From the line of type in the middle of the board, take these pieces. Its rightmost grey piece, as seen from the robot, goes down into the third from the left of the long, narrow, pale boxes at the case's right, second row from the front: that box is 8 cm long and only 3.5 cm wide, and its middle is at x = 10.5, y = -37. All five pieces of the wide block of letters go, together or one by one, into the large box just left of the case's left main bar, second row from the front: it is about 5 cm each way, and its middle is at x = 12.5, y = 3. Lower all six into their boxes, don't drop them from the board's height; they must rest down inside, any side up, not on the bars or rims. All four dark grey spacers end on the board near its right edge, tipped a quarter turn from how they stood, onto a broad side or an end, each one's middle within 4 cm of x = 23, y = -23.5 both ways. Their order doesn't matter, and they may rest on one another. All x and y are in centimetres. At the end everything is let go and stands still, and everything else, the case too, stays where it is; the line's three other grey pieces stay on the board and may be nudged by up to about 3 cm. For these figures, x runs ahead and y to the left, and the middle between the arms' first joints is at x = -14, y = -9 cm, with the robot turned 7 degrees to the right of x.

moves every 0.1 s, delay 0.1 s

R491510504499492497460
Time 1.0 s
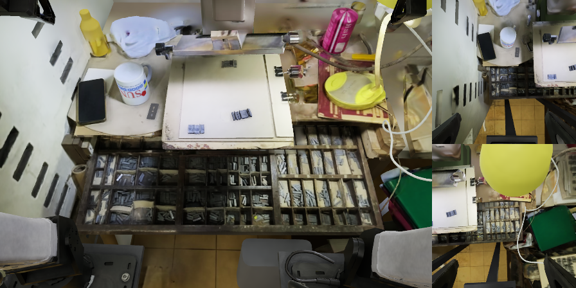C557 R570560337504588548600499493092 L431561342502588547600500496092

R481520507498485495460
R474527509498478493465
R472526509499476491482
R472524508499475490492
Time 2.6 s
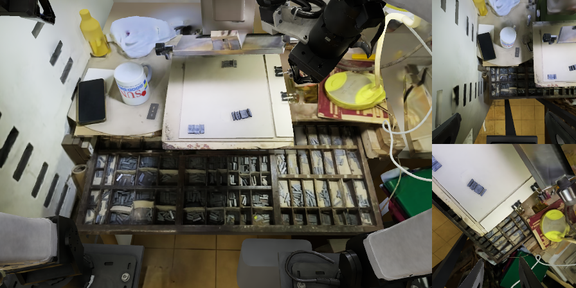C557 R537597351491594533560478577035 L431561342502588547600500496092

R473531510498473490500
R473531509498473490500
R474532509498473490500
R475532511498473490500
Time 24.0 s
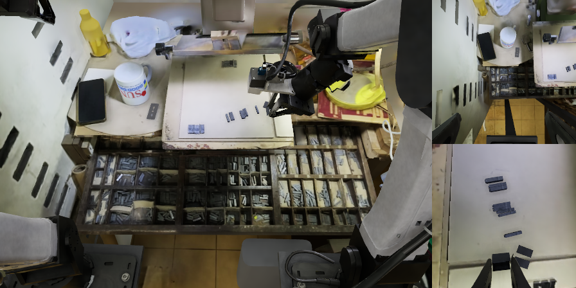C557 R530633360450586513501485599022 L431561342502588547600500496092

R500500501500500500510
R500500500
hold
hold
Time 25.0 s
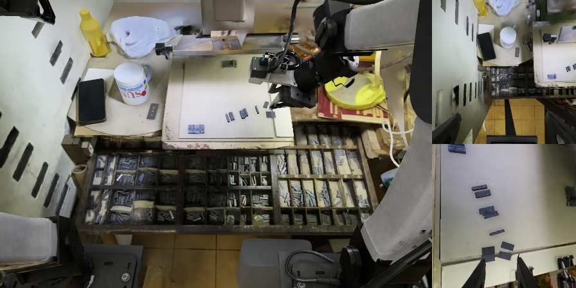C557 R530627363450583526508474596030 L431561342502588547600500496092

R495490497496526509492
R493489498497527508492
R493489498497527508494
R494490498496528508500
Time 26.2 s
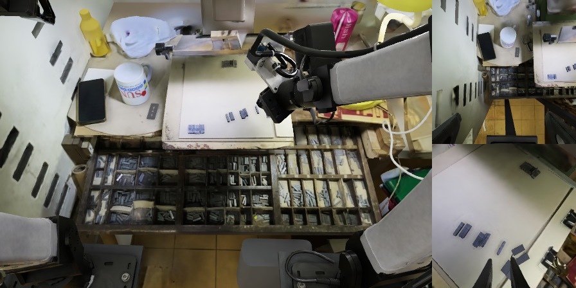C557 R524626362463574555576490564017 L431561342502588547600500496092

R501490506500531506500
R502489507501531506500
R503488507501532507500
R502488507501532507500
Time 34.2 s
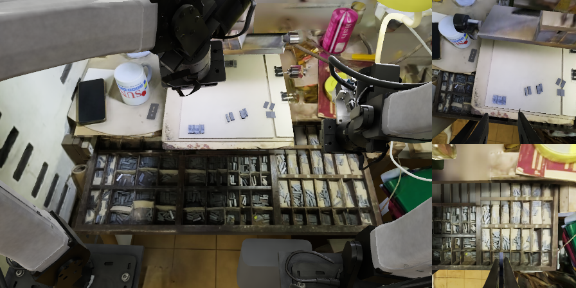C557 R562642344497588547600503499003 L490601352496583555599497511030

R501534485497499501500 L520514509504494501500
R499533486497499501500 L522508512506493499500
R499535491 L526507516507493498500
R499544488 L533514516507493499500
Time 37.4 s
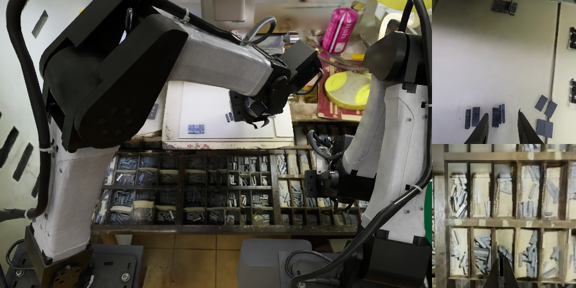C557 R562684340496589545600504501003 L516631362490580560598497521030

R500506500 L498507500499500501500
R500511501 L497512499498499502500
R501513502 L495515499497499503500
R501510508 L495513499497499503500
R502507510 L496506499
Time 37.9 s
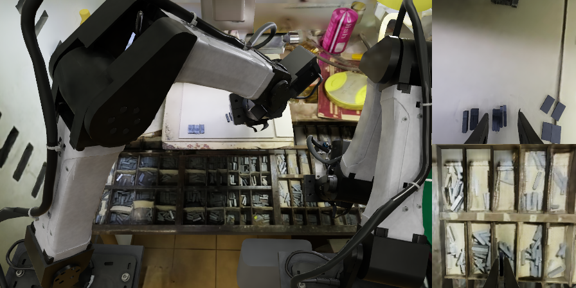C557 R562688338495590543600505501003 L515635362488580558598500521030

R501507509 L497502500
R501507507 L497500500
R501508507 L496501500
R501507508 L495502499
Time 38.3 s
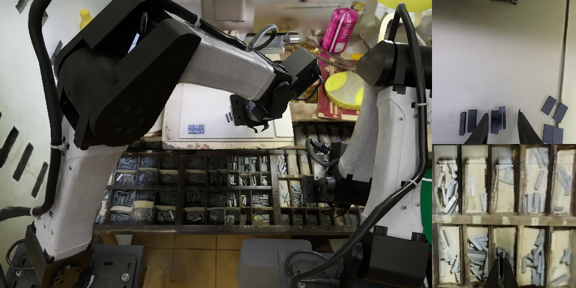C557 R562691339495590544600505501003 L516635362488580558598500521030

R501504508 L495502499
R501501507 L496502499
R501500507 L497501500
R501500507 L498501500
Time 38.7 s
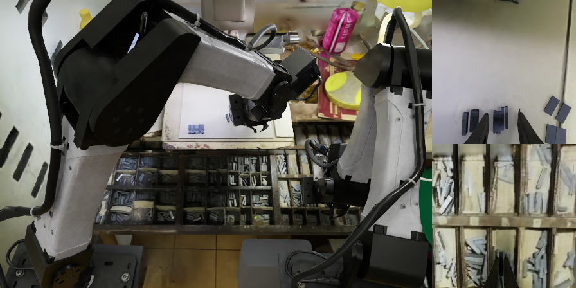C557 R562692339495590544600505501003 L515635362487581558598501521030

R501500507
R501499507
R500500505
R500500502
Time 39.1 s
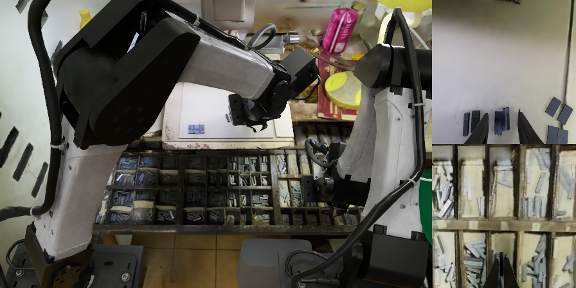C557 R563692340496589544600505501003 L515635362486581557598501521030

hold
hold
hold
R500500500500500500514 L500501499500500500495
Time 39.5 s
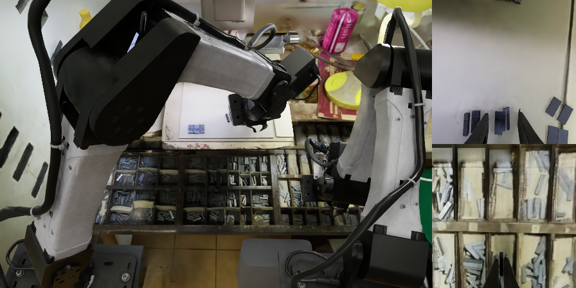C557 R563692341496589545600504501003 L515635362486581557598501521030

R500500500500501500509 L500501499500500500495
L500501499500500500495
L500501499500500500495
L500501499500500500495
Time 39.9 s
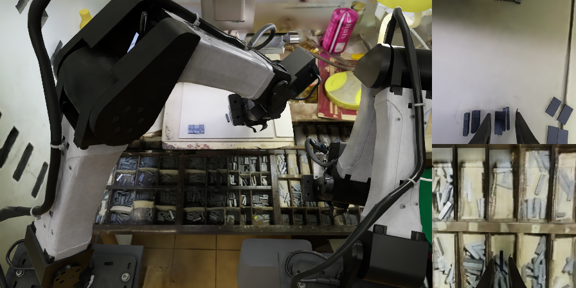C557 R563692341496589545600504501013 L515635362486581557598501522024

L500501499500500500495
L500501499500500500495
L500501499500501500495
L500501499500501500495
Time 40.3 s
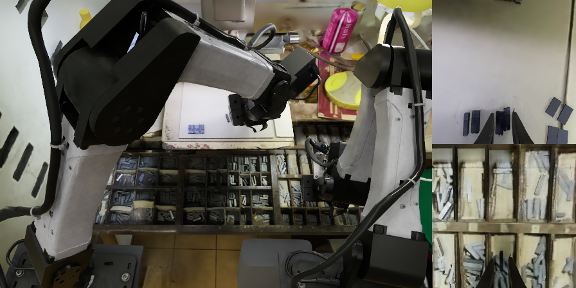C557 R563692341496589545600505500013 L515635362486581557598501522017

L499501499500501500495
L499501499500500500495
L499501499499500500495
R500490501501500500500 L499501498499500500508
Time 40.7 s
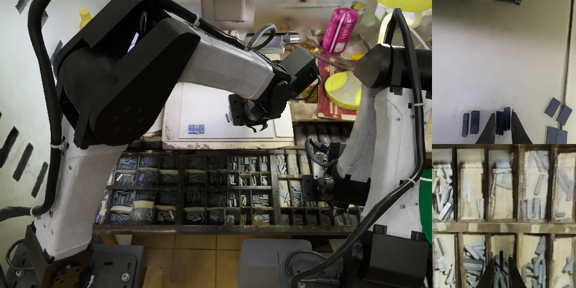C557 R563692341496589545600505500013 L515635363487580558598501522015

R500481502502500500500
R500475504
R501476507503499499500
R501479504
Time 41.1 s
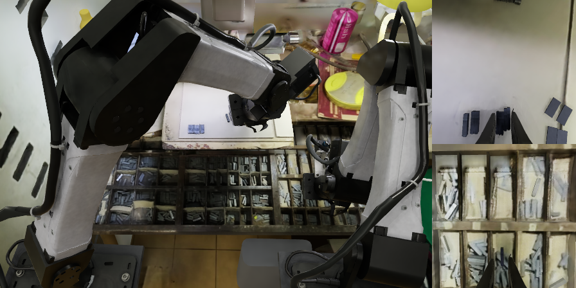C557 R563689341496589546600505500013 L515635363487580558598501522015

R500482499
R500483497500499500500
R501483499
R501483501
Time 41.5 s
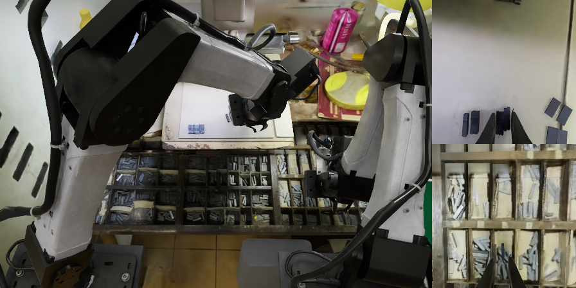C557 R563685340496589546600505500013 L515635363487580558598501522015

R500484499500499499500
R501485499
R501486501
R501489501
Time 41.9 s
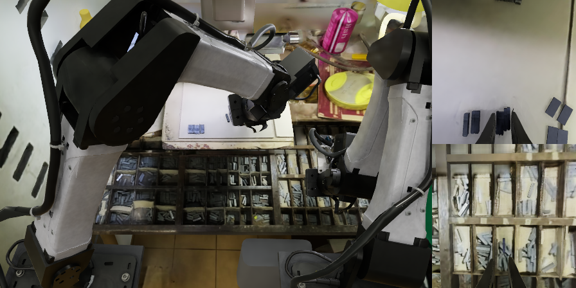C557 R562682339496590544600505500013 L515635362487581558598501522015

R501492501
R500493501
R500492501
R500493501
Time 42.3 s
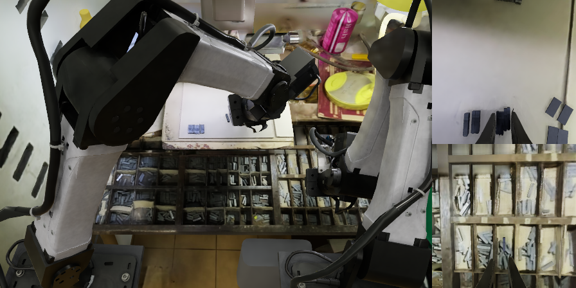C557 R562681339496590544600505500013 L515635362487581558598501522015

R501494502
R500497501
hold
hold
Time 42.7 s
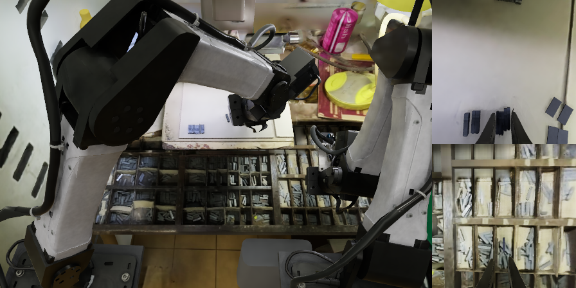C557 R562680339496589545600505500013 L515635362487581558598501522015

hold
hold
hold
L503484503503500497500
L506468505506500494500
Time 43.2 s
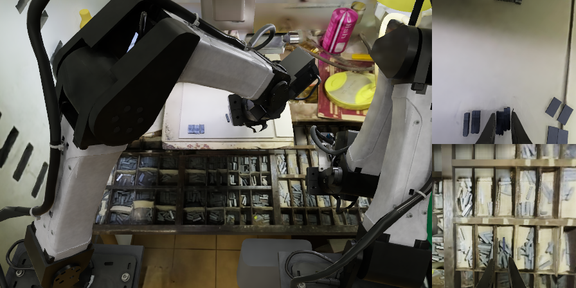C557 R562680339496589545600504501013 L514635362487581558598501522015

L508456507508500492500
L510444511510500490500
L496451506509502491500
L480464499505503493500
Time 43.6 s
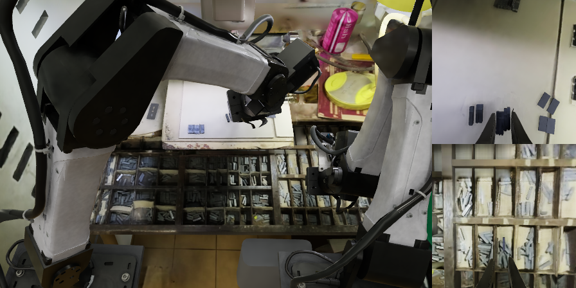C557 R562680339496589545600504501013 L515629361492581558598495521015

L468477494502505497500
L478481499502504498500
L480482498502506498500
L477483497503507497500
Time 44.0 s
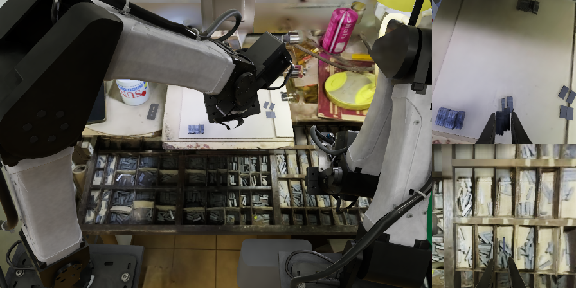C557 R562680339496589545600504501013 L504627357495583556598494519015

L469484495502507497500
L479482500503506498500
L481484500503507498500
L478487498502508498500
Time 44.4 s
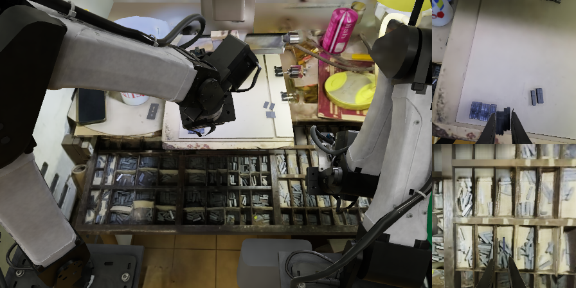C557 R562680339496589545600504501013 L493628352498585552599493514015

L470489495501508498500
L481486501503507498500
L482488500503508498500
L478490499503508498500
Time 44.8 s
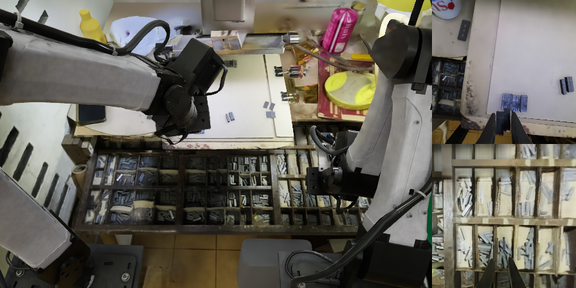C557 R562680339496589545600504501013 L482629348501588548599493510015

L470492496502508499500
L481489501503507499500
L482491501503509499500
L478495499503509499500
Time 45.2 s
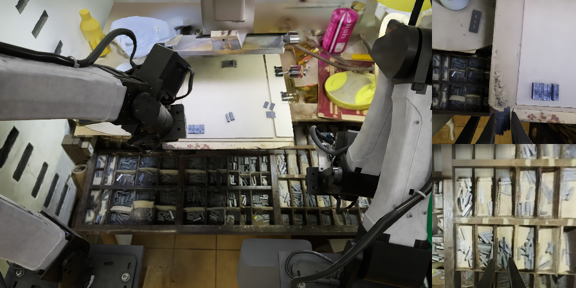C557 R562680339496589545600504501013 L472631343504590543600493506015

L470498497502509499500
L481494502503509499500
L486501503504509498500
L486509502505509497500
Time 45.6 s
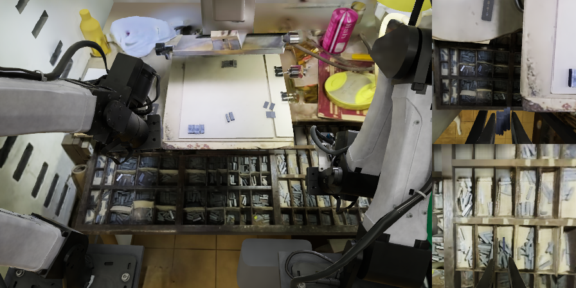C557 R562680339496589545600504501013 L462634339506592539600492502015

L480517498503509498500
L487508501504508499500
L496513505505508498500
L501522508506507496500
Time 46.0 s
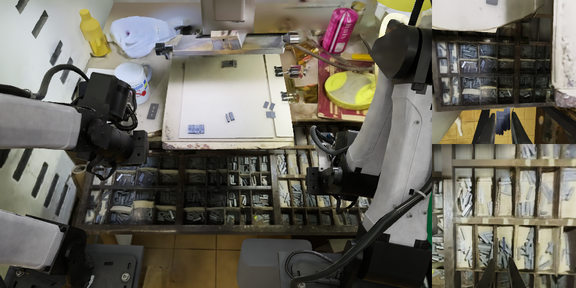C557 R562680339496589545600504501013 L455642336512592539599489497015

L499533503503506496500
L499524501501505498500
L503523503502505497500
L506525510505505496500
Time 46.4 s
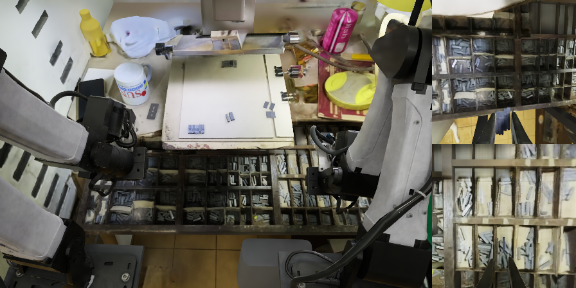C557 R562680339496589545600504501013 L455653334518591539598484493015

L506534506503504496500
L504526503501503497500
L505526505502502499500
L507528511504502500500
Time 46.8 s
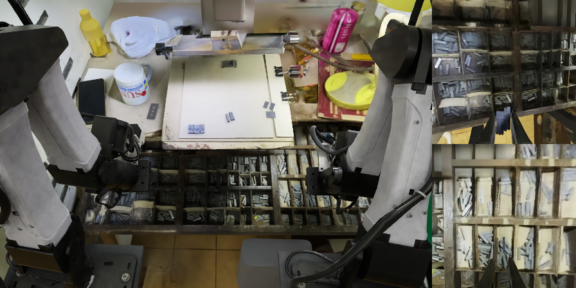C557 R562680339496589545600504501013 L456663333523589539597479491015

L508535508502501501500
L507527509
L508521516504500501500
L508517522506499501500
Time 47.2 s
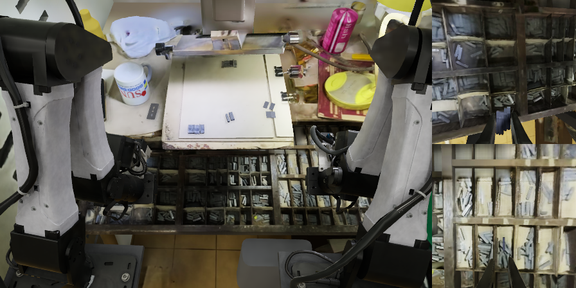C557 R562680339496589545600504501013 L458674330524590536597478490015

L508518520506499502500
L506515518505499502500
L505512518505498502500
L503509520506498503500
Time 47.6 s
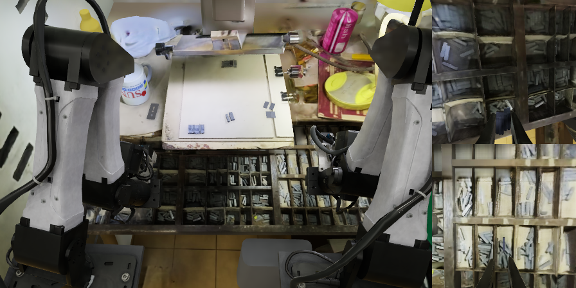C557 R562680339496589545600504501013 L460681330525590536597477489015

L503508520507498503500
L503508520506498503500
L503508519506499502500
L503507519506499502500
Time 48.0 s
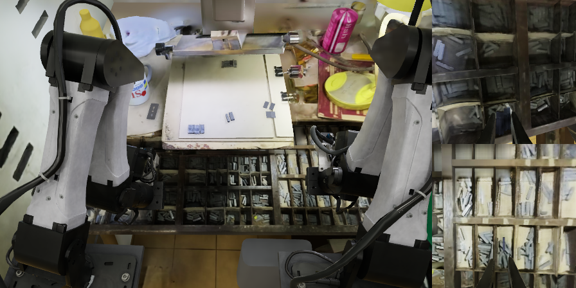C557 R562680339496589545600504501013 L461684330525590536597478489015

L502505518506499502500
L502502518506499502500
L502500519506499502500
L502500520506499502500
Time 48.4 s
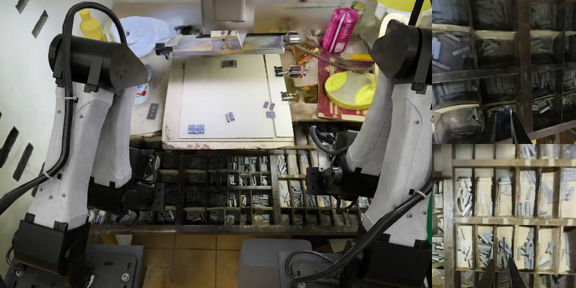C557 R562680339496589545600504501013 L461685330525590536597478489015

L502500519506499502500
L500500514505499502500
L499500507503499502500
L499500503
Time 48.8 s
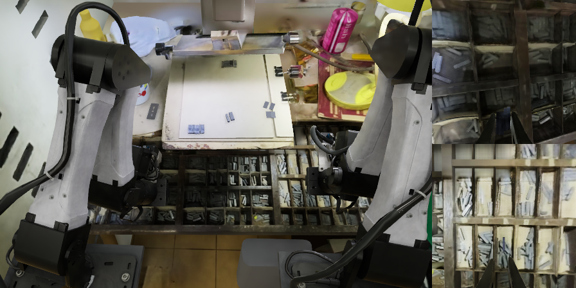C557 R562680339496589545600504501013 L462685334523589540597479489015

L500500502
hold
hold
hold
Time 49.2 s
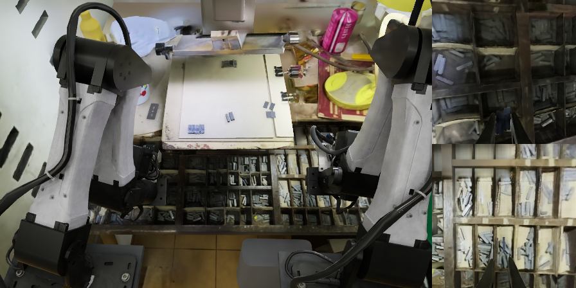C557 R562680339496589545600504501013 L462685335522588541598481489015

hold
L501507502
L501513504
L501515504
L501510502
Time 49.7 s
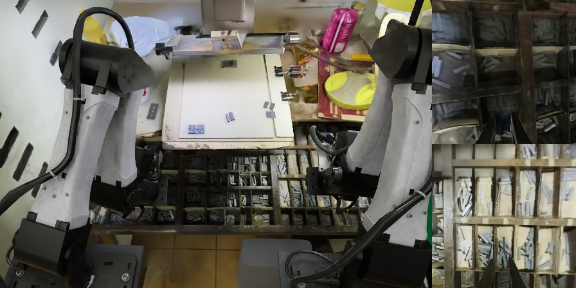C557 R562680339496589545600504501013 L462688336522588542598481489015

L501508502
L501507501
L501508501
L501508500
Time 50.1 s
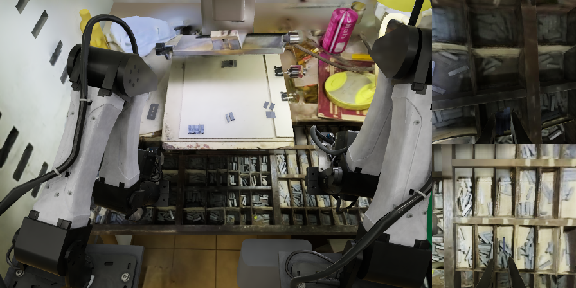C557 R562680339496589545600504501013 L462691336522588542598481489015

L502508501
L502507501
L501505500
hold
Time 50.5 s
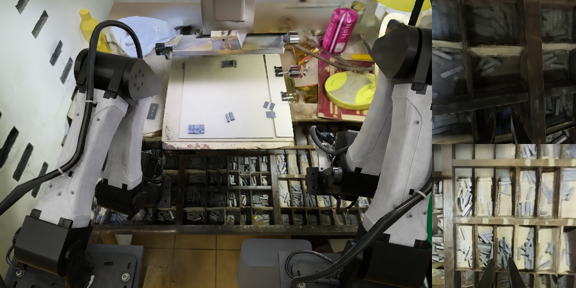C557 R562680339496589545600504501013 L463694337522588541597480489015

hold
hold
hold
L500500500500500500514
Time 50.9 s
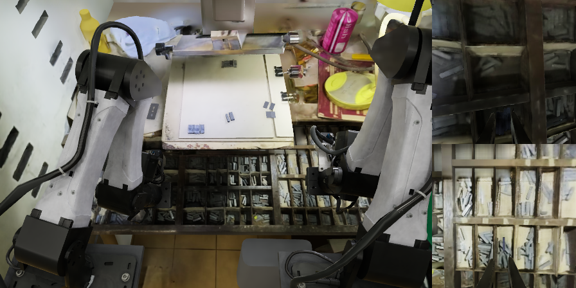C557 R562680339496589545600504501013 L463694337522588541597480489015

L500500500500500500509
hold
hold
hold
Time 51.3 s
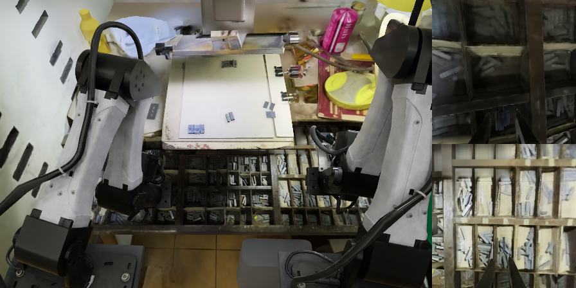C557 R562680339496589545600504501013 L463694337522588541597480489025

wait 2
L499486501
L498473503502500499500
L496462500502500499500
L494458495501501499500
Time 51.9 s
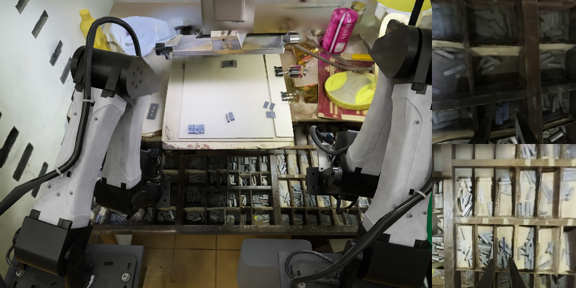C557 R562680339496589545600504501013 L463691337522588541597480489025

L494472494
L496484499
L499493501
L499494499
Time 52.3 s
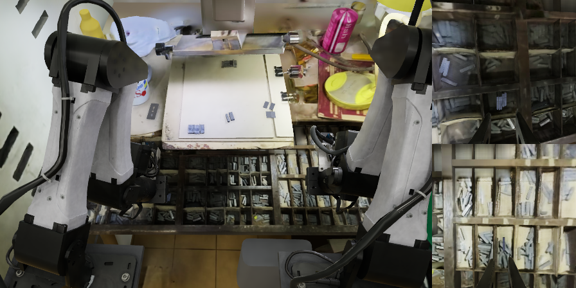C557 R562680339496589545600504501013 L461683335522588542598481490025

L499494500
L499494500
L501495501
L502497501
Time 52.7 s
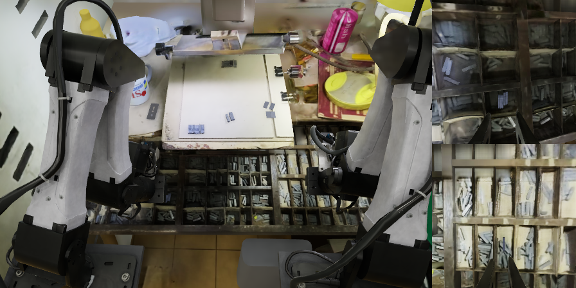C557 R562680339496589545600504501013 L461682335522588542598481489025

hold
hold
hold
hold
